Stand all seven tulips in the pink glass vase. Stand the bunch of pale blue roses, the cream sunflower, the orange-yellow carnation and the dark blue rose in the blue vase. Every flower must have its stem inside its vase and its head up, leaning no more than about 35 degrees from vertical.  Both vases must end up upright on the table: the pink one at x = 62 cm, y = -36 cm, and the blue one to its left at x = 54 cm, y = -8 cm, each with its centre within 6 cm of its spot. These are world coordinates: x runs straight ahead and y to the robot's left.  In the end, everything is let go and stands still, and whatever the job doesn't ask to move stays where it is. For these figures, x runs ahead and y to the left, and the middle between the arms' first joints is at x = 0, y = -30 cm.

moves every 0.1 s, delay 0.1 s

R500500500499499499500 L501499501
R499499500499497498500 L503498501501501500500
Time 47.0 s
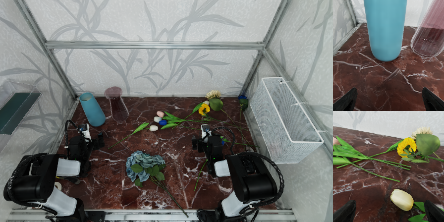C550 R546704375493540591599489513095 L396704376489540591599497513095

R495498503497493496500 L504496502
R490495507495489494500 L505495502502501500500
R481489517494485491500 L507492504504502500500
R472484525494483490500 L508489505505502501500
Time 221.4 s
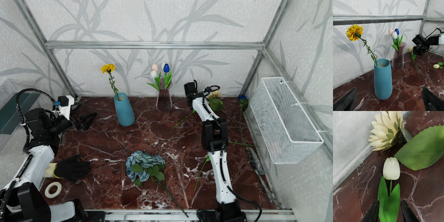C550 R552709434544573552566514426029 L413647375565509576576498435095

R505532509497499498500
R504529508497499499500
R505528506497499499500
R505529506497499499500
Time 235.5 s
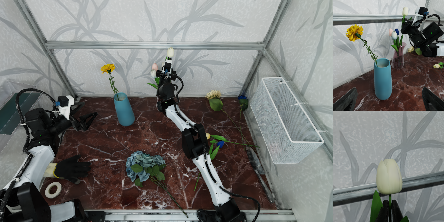C550 R500632442522453585597516484003 L413647375565509576576498435095

R492535504477501508500
R492536504476501509500
R491539505476501509500
R492535504480501506500
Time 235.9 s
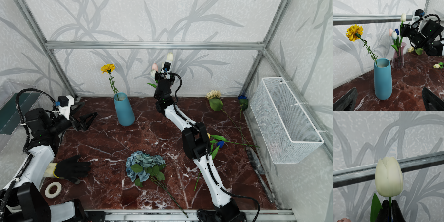C550 R500638443527473592596520479003 L413647375565509576576498435095

R490541505480501504500
R486546506480500503500
R484550506480499502500
R482553506481499501500
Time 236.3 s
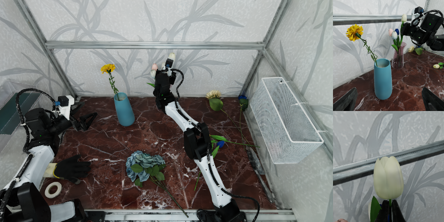C550 R502639443530485594593524474003 L413647375565509576576498435095

R481554505484498500500
R480556505486498498500
R480558505488497497500
R479559505488497496500
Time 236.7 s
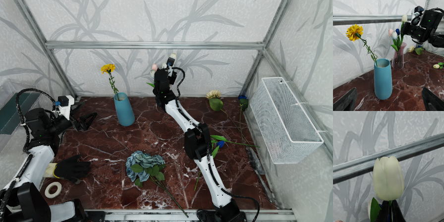C550 R502642443531492595593525471003 L413647375565509576576498435095

R481554504491497497500
R486542504494498499500
R488536504496498499500
R489529504497499499500
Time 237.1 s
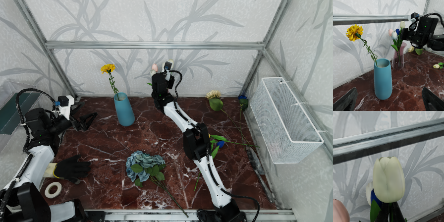C550 R500649443530498595593521471003 L413647375565509576576498435095

R489528504
R489526504
R488526504
R489525504
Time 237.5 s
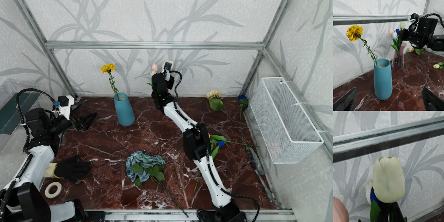C550 R499651444530499595593521471003 L413647375565509576576498435095

R492519503
R496508502
hold
R499497500
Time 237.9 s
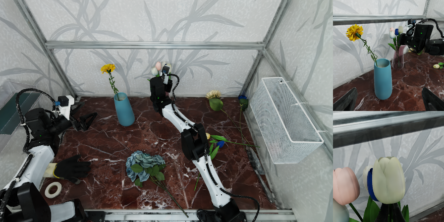C550 R498657444530500596594519471003 L413647375565509576576498435095

R499497500
R499498500
R500498500
R500498500
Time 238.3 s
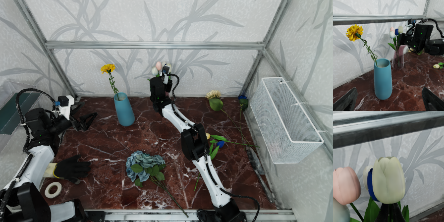C550 R497656444530500596594519471003 L413647375565509576576498435095

hold
hold
hold
R500499500501500500521
R500499500501500500521
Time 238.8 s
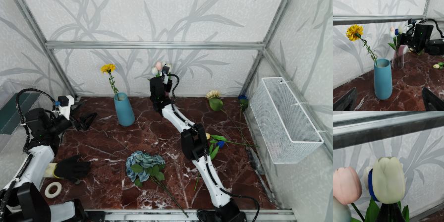C550 R497656444530499596594520471011 L413647375565509576576498435095

R501500500500500500513
hold
R501503500
R501503500
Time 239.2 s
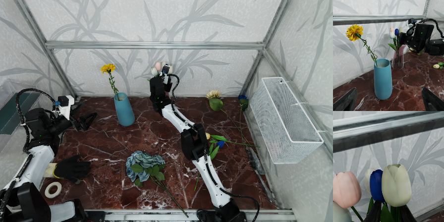C550 R497655444529499596593521472024 L413647375565509576576498435095

R500501498
R499500496
R497496486
R494491476
R496486462498500501500
R497486454497501502500
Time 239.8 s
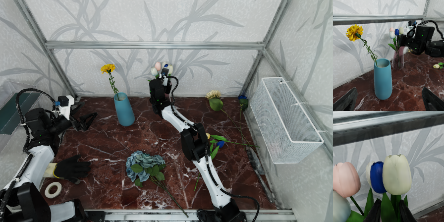C550 R495659440528502596594518472024 L413647375565509576576498435095

R502481455498502504500
R515481458497504506500
R527483461495506508500
R535487460492508509500
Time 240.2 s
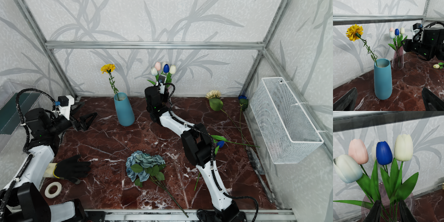C550 R493663427526510596595516472024 L413647375565509576576498435095

R530485469494507508500
R531491469493508507500
R533499467491507506500
R537507462487508506500
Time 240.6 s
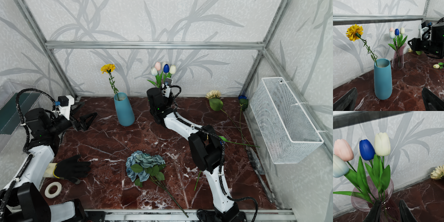C550 R500664418529521593592519467024 L413647375565509576576498435095

R532501468490507505500
R532498468491507506500
R535501466490506506500
R539507462487506506500
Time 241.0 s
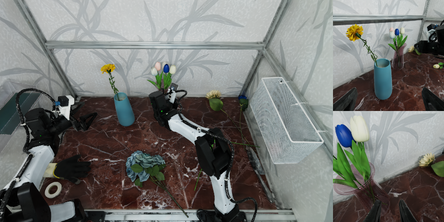C550 R507668409532533589590519460024 L413647375565509576576498435095

R533502470490506505500
R533502470490506505500
R534506468488505505500
R538512462486505505500
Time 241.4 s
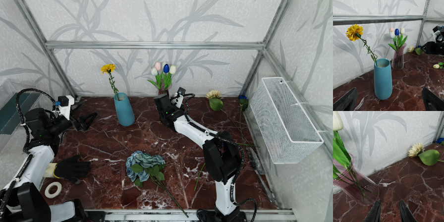C550 R514673401534545583587518455024 L413647375565509576576498435095

R533505469489505505500
R533505469489505505500
R532508468488505505500
R537513463486505505500
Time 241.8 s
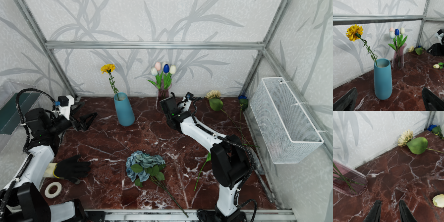C550 R522677394534556575585517449024 L413647375565509576576498435095

R532508469489505504500
R532508469489505504500
R532509468489505505500
R536514463486505505500
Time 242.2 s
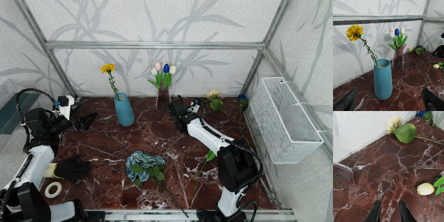C550 R530683386534567566582514444024 L413647375565509576576498435095

R531508469489504504500
R530509470489504504500
R530511468488503504500
R534516464486504505500
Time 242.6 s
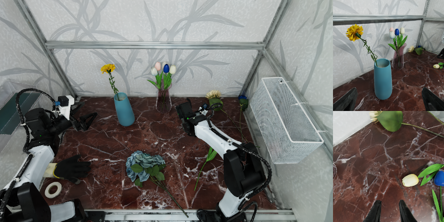C550 R538688379533576556579511439024 L413647375565509576576498435095

R529511469489503503500
R527511470489503504505
R527513469489502504505
R531516467487503504500
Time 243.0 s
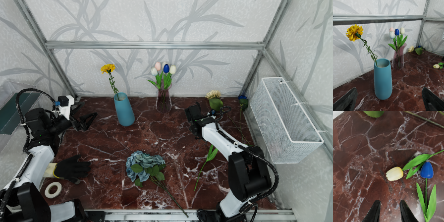C550 R546695372530584546575508435028 L413647375565509576576498435095

R528512470489502502500
R522509473490501502500
R518507476491499502500
R518506477492500502500
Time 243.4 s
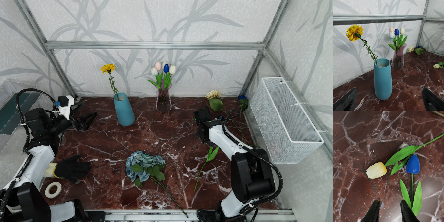C550 R553700366528589536573504432028 L413647375565509576576498435095

R518505478493500501500
R515503480494500501500
R512501482495499500500
R511499484495499500500
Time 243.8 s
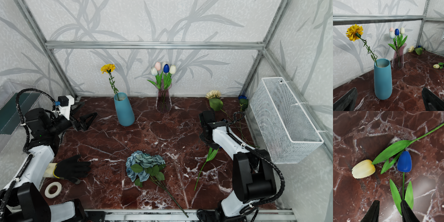C550 R557704363526592530572503430028 L413647375565509576576498435095

R511499484495499500500
R511499484496500499500
R512500483496500499500
R510499484496500499500
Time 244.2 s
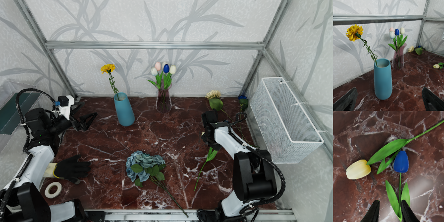C550 R558705361525593528572502430028 L413647375565509576576498435095

R508497487497500499500
R507494489
R506494489
R506494489
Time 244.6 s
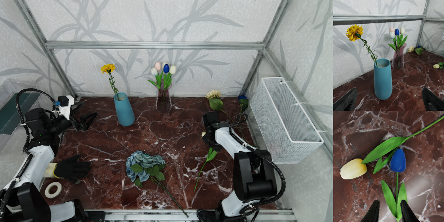C550 R559706361525593527571501430028 L413647375565509576576498435095

R506494489
R505495491
R504497493
R503500496
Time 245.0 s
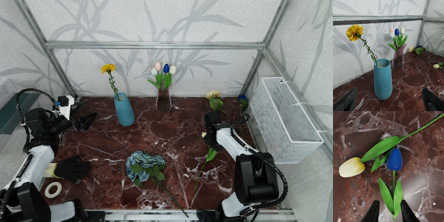C550 R560704359525593526572501430028 L413647375565509576576498435095

R502501498
hold
hold
hold
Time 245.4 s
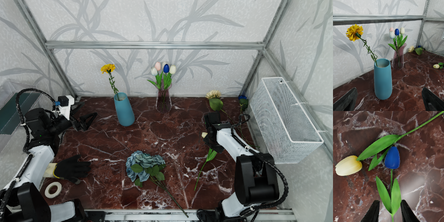C550 R560704358525593525572499430028 L413647375565509576576498435095

hold
R502502502
R503504502
R504512503
R506518505
R507525508
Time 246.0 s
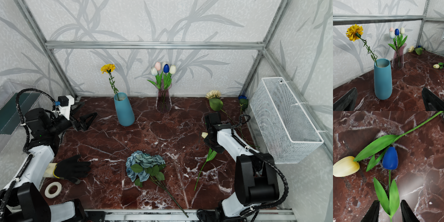C550 R562706357526593525571499430028 L413647375565509576576498435095

R507528510
R506528510
R504524510
R503520511
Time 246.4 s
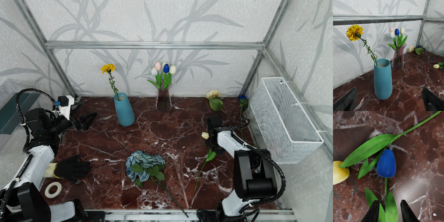C550 R564713358527593524571498430028 L413647375565509576576498435095

R501518510
R500516508
R500515506
R500515506
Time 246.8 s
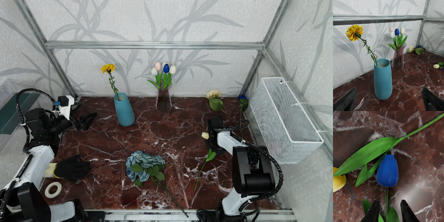C550 R565716360527593526571499430028 L413647375565509576576498435095

R500516505
R500517504
R499515503
R498512503
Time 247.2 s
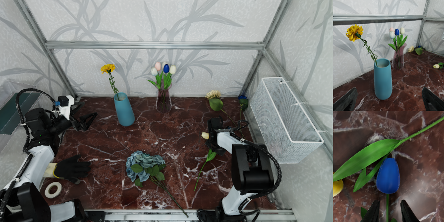C550 R566718361527593526571499430028 L413647375565509576576498435095

R497509502
R497509502
R497509501
R497509501
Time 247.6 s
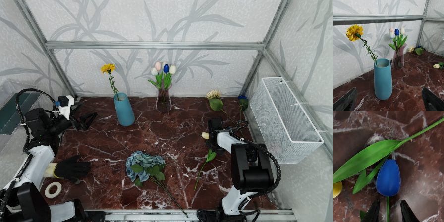C550 R566719362527593526571499430028 L413647375565509576576498435095

R497508500
R498504500
R498502500
hold
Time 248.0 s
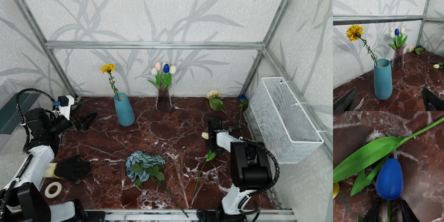C550 R566720362526593525572499430028 L413647375565509576576498435095

hold
hold
hold
R501500500500500500472
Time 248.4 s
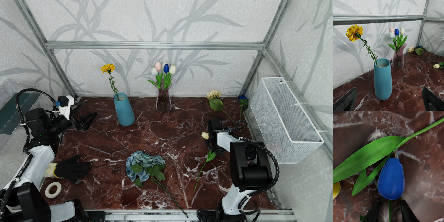C550 R565720362526593526572499430028 L413647375565509576576498435095

R501500500500500500472
R501500500500500500489
hold
hold
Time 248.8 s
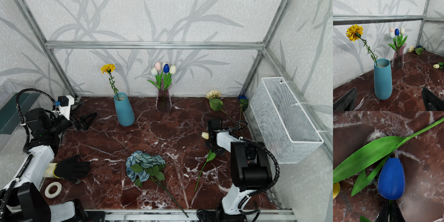C550 R566720362526593525572499430003 L413647375565509576576498435095

hold
R500498500
R500496500
R499489500
R499482500
R496466504
R492450507
R489436512503500500499
R487431511504501500499
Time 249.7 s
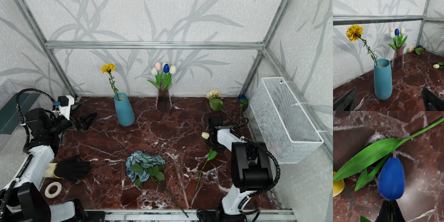C550 R565712364525594524572498430003 L413647375565509576576498435095

R490450503
R494471494
R499486490
R500488494
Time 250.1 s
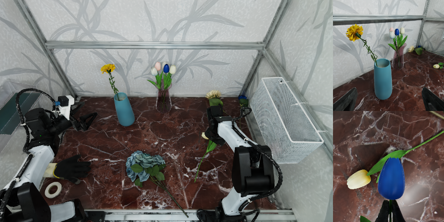C550 R563703365525594524572499431003 L413647375565509576576498435095

R499487499
R499486501503501499499
R499486502503501499499
R500487504504501499499
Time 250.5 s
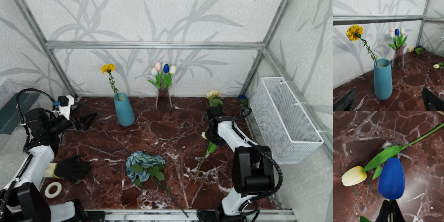C550 R562702364525594523572498430003 L413647375565509576576498435095

R501491503
R501497501
hold
hold
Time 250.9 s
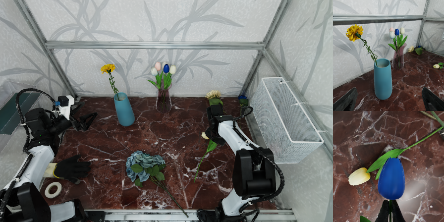C550 R562699365526593526571500429003 L413647375565509576576498435095

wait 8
R498498501500498500499
R496495503502497501499
R490484507507493502499
R485474512511490503499
R478462517517486505499
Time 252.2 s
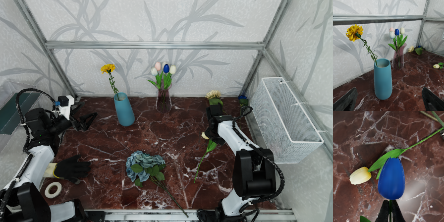C550 R561697365525592530573502432003 L413647375565509576576498435095

R473456521520483506499
R470454523521481507499
R468454525522480507499
R467453526522480507499
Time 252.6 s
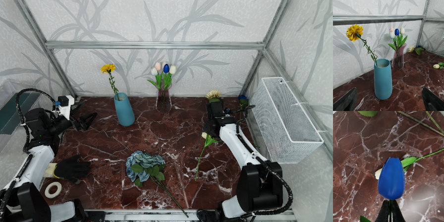C550 R554684370515586549582517445003 L413647375565509576576498435095

R467450527523479507499
R466447528524479507499
R466443529526479508499
R464439530527478508499
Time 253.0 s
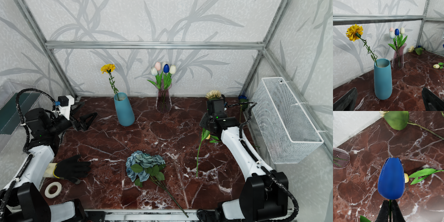C550 R546673376501576565588530464003 L413647375565509576576498435095

R464437529528478508499
R463435529529478507499
R463433527529477507499
R463431526530477507499
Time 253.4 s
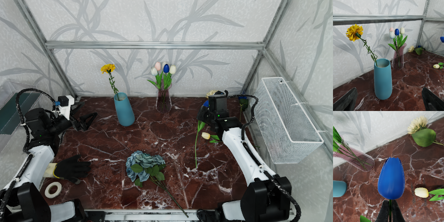C550 R538661382485561578591540486003 L413647375565509576576498435095

R462429526530477508499
R463430525530477508499
R462431525530477507499
R462436525529477507499
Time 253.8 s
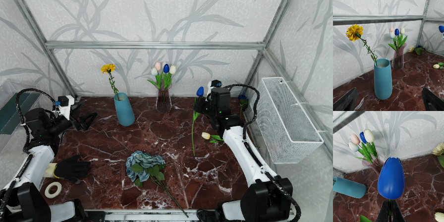C550 R530644389467539586588546512003 L413647375565509576576498435095

R463439524528477506499
R463439522528477506499
R464437520529477506499
R465435519530477506499
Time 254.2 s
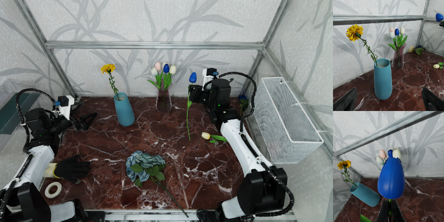C550 R521630396450519584580546537003 L413647375565509576576498435095

R465436517530477506499
R466437515530478505499
R466439513529478505499
R466440511529478506499
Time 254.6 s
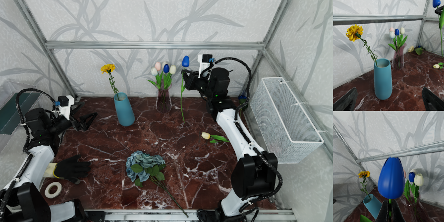C550 R512615404435497576569539561003 L413647375565509576576498435095

R466442509528477506499
R467448509527478506499
R469453510527479505499
R472471514525484505499
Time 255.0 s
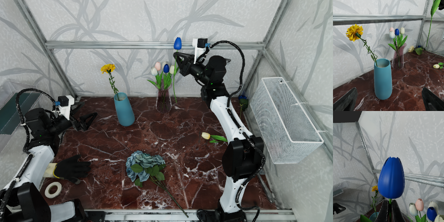C550 R503598410424475559554525580003 L413647375565509576576498435095

R477489517522488505499
R482503517518492504499
R489506511513494502499
R493506508511496502499
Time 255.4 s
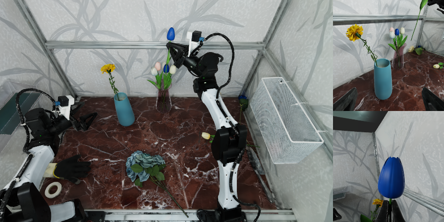C550 R497596417421462548547513588003 L413647375565509576576498435095

R494502504511497502499
R494501504511497502499
R494507507509497501499
R494513510506498501499
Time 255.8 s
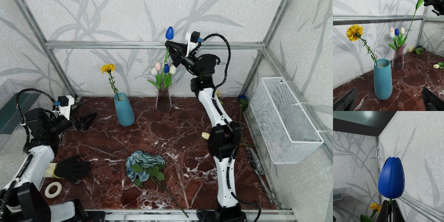C550 R496594418422455543545505589003 L413647375565509576576498435095

R494515511505498501499
R494515511504498501499
R494513510505498501499
R495513508503499500499
